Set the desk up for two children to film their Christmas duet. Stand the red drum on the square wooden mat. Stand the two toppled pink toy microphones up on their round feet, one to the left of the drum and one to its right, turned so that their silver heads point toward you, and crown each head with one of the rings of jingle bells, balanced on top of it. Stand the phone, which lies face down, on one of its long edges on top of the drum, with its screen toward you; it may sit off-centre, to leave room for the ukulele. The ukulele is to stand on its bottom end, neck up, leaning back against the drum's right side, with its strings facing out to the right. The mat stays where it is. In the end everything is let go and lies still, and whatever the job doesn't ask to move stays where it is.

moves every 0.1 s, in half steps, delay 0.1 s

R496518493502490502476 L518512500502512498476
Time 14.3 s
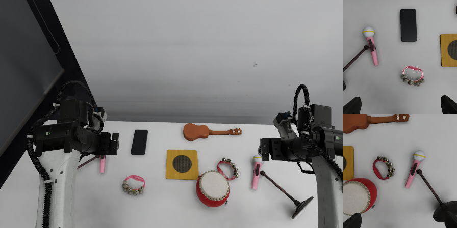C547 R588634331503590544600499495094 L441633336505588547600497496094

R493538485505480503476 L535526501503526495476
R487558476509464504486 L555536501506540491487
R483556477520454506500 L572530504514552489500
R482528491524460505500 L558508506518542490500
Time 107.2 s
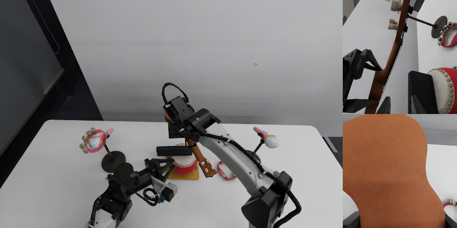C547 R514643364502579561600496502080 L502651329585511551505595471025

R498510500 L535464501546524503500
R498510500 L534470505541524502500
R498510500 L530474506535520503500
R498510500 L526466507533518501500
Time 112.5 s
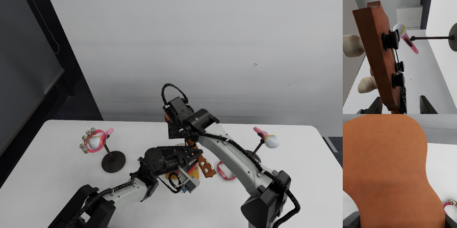C547 R514644364502580561600496502080 L528649337595499531500600504044

L497496507
L497498505
hold
hold
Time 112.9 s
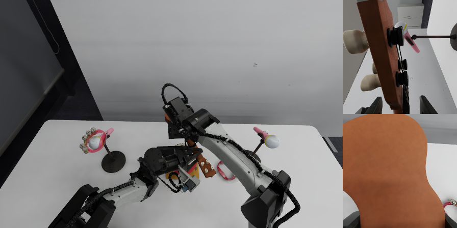C547 R514644364502580561600496502080 L528648338595498532501600504044

hold
hold
hold
L500502500500500500460
L500502500500500500460
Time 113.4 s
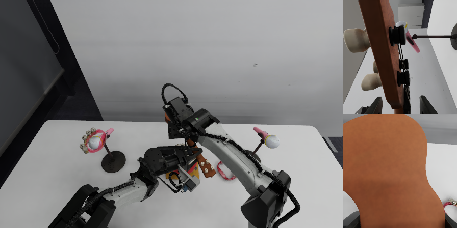C547 R514644364502580561600496502080 L528648338595497532502600503034

L500502500500500500477
L500502500498500500491
L500502500498500500491
L500502500498500502491
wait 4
R500500500500500500515
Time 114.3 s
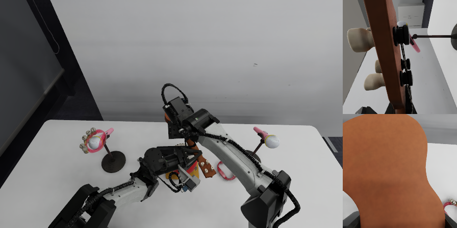C547 R513644364502580561600496502080 L528648338595497532502600503010

R500500500500500500515
R500500500500500500513
R502504498 L500492498
R503506495 L500484498507500496491
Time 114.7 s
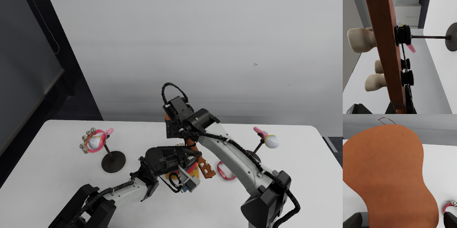C547 R513644365501579561600497502093 L528651338595501533499600499010

R504506497 L500482498509500496491
R503490483 L500482498509500496491
R502472471 L498482500509500494491
R514450456 L498482500507500494491
R529438443 L500484498507500496491
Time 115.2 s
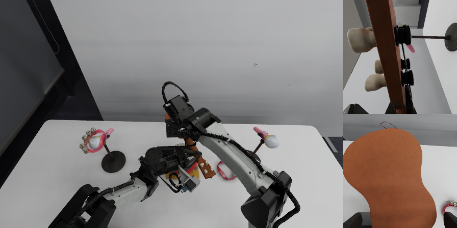C547 R513641365501578562600497502093 L528651338595501533499600500010

R534452444493502495500 L502488498505500497491
R560460453493504495500 L500492498
R581468465493506495500 L498494500
R596472472493506495500 L500496500
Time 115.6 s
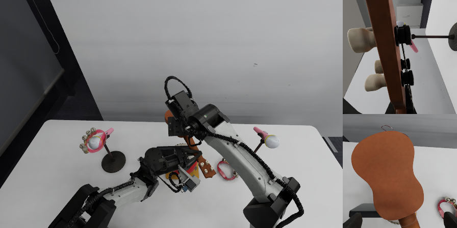C547 R516633360499578563600498503093 L528649338595499533501600502010

R581488477491504494500
R577498476488500492500 L505492505494498493491
R572504475484496493500 L511482512491498486491
R585502475484496493500 L516474517486496480491
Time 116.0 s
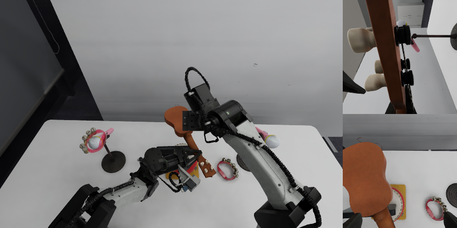C547 R528626360502576565600499498093 L528648339594497533503600502010

R571502475487498495500 L515482515487498484491
R568498472487496497500 L518486519482498481491
R568498472487494497500 L521486522479496478491
R578498474485494497500 L526482527476496474491
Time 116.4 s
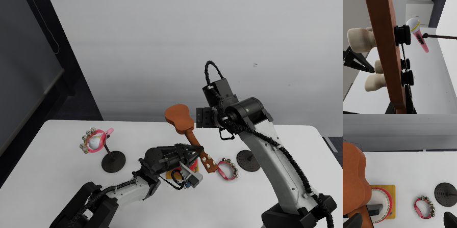C547 R540623361504576564600498496093 L529643340593489535512599499010

R565500477487496497500 L519486523480496480491
R560500472487492497500 L517482525481496477491
R561496467489490498500 L517482525479494476491
R575490466490490500500 L522480528476496472491
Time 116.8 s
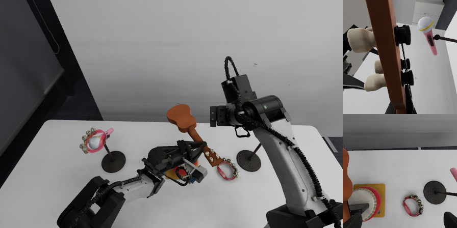C547 R552622361506578562600496495093 L532639343591481538523597492010

R561490467492492502500 L517490523480496480491
R556500462490488502500 L515488525479496478491
R553508461490484502500 L515488525477494476491
R566514456490482502500 L520486529474494473491
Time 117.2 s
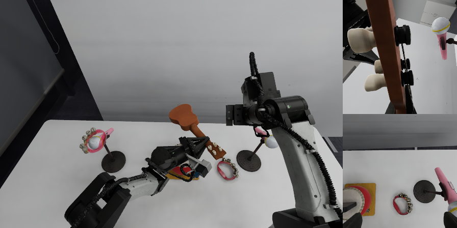C547 R565619359507578562600496495093 L534635346587474541535593486010

R549518461490484500500 L517494523478496480491
R539524461490480502500 L515494523477496478491
R537534462490476502500 L515492525477494476491
R552540457491474504500 L520490527474494475491
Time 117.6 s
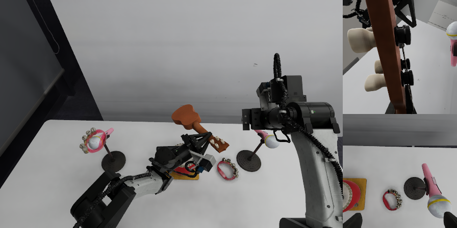C547 R576619354506579560600494498093 L536630348583467546546587480010

R538526468496480503500 L515498523480496480491
R527526470501474504500 L513500526478496480491
R524532467501470504500 L514500528475494479491
R536544458499468504500 L518496527472494475491
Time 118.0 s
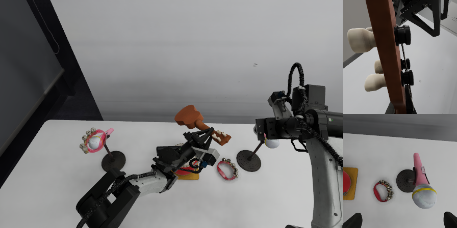C547 R587624348503582557600494504093 L538627350577461550556579475010

R525530470501474504500 L517502521478496480491
R514536471503468505500 L513504524478496480491
R514542469505466505500 L513506526475496479491
R523554454503466505500 L518504527472496475491
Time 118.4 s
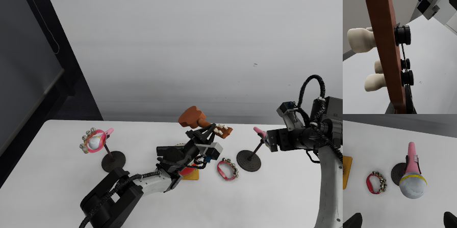C547 R595630341498583556599494512093 L539623352571457556565570471010

R512538469505472505500 L517508521478496482491
R503542473505468505500 L515508522478496480491
R498552470505464503500 L513508524476496480491
R504566458503464504500 L517506525473496477491
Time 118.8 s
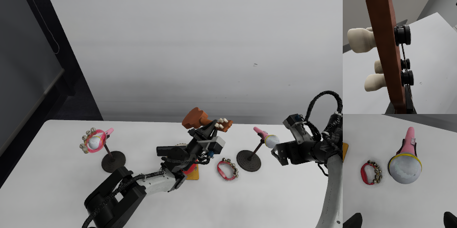C547 R601638335493584554598494521093 L540620354564453561574559468010

R500550469503470505500 L517512521476498482491
R483552477505468503500 L519518523474496483491
R472562481507466503500 L519522525472496483491
R468584472503466504500 L522522526469496480491
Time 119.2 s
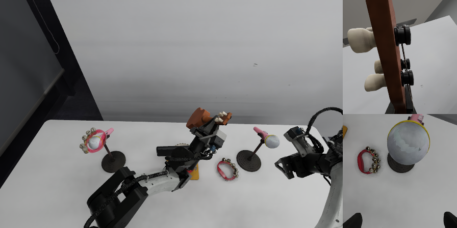C547 R604647329488585552594493532093 L541615355556450566582547466010

R474560481505474503500 L521528524475498487491
R462554493506478501500 L522534526471498490491
R447554503506478499500 L522540528469496490491
R435570501504478499500 L526538527467496486491
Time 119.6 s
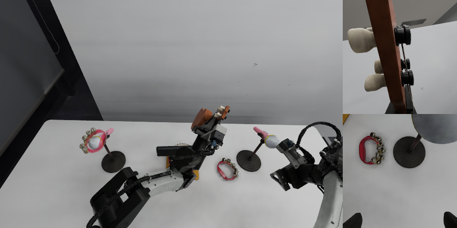C547 R601658326485586549590492542093 L540611356547448571588533466010

R447552503502484502500 L530544525472498491491
R450552506502488500500 L528552525470498494491
R445552511499492496500 L524558528466496493491
R429566510497492496500 L524556528463496491491
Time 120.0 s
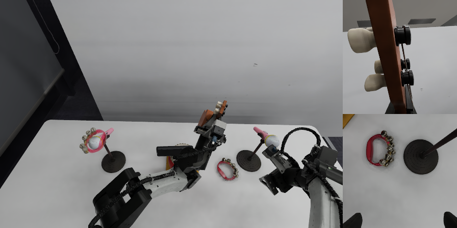C547 R593666326482585549585489551093 L540610357539449577592520467010

R448552505 L525552523470498494491
R455550507498504498500 L525560521469498496491
R451552512498506498500 L521568522466496495491
R435564511495502497500 L521572522464494493491
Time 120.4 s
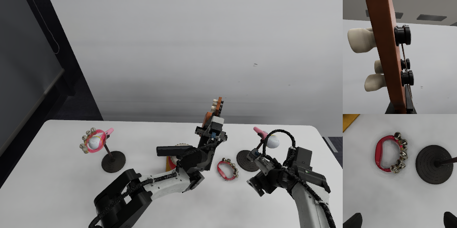C547 R583673328482586548581485557093 L539610358530453583595507469010

R453550508496504499500 L524564520471496496491
R457548509498508498500 L519572521469496496491
R453552512497508496500 L514582520464494495491
R445558509495504497500 L512588518464494495491
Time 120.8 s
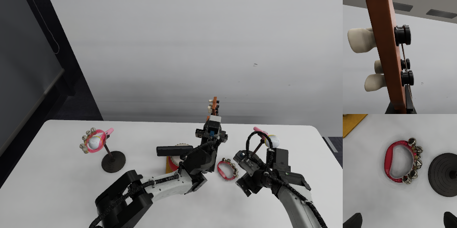C547 R574680330483587546578483561093 L538613359522459588596495473010

R451556508495506497500 L503606514458490492491
R465552509495510497500 L494620509453486491491
R480542504496510499500 L498612509461490498491
R491532498494510501500 L495616505462490502491
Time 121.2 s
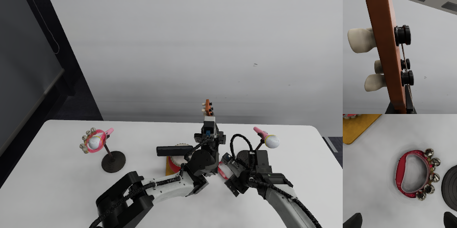C547 R565686332484588545575481563093 L535620360512470595596480481010

R501524494495510503500 L493610504466492505491
R500524490495508503500 L490606502468494504491
R500526488492506502500 L492598500471496508491
R499526486492506502500 L493584497475496507491
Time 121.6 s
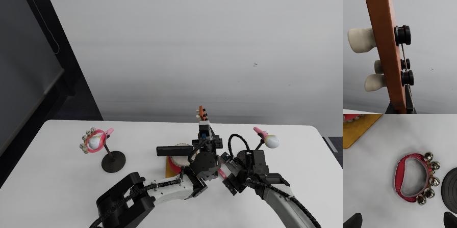C547 R565687333485587547576480561093 L532629360505481598596474490010

R500520488492504502500 L495574497477498507491
R498512492494502501500 L497564495481500508491
R497506496 L497562495481500508491
R497504496 L497558495484500509491
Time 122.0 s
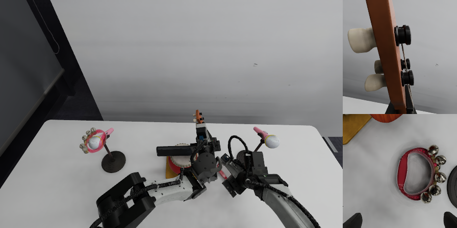C547 R565689332486588545578482560093 L531635360502487599596472494010

L496554493484500509491
L496552493484500509491
L498548492486502509491
L501540494488502511491
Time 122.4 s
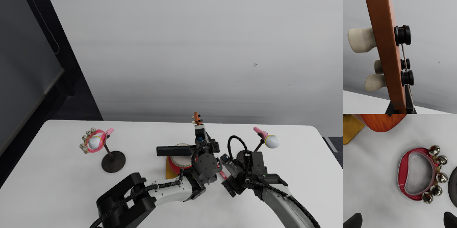C547 R565689332486588544578482560093 L530638360500490599595471497010

L501536494490504510491
L501534494490504510491
L503534493490504510491
L503532493490504510491
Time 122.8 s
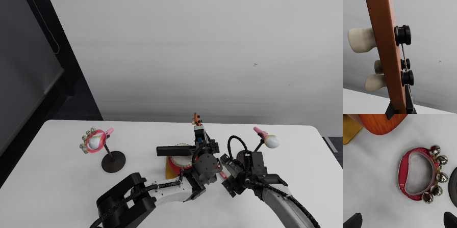C547 R565689332486589544578482560093 L530639360500491600595470497010

L503528495492504510491
L504520497494502509491
L502512498495502507491
L502506500
